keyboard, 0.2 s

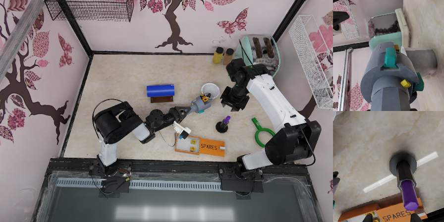R 266 697 379, -2 100 3, 84 4 -54, 34. L 88 756 392, 88 7 47, -13 99 10, 34. Camera 875, -2 89 46, 100 2 0

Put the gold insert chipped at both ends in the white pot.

R> a10 r7 w12 i1 q8 j1 L> x34
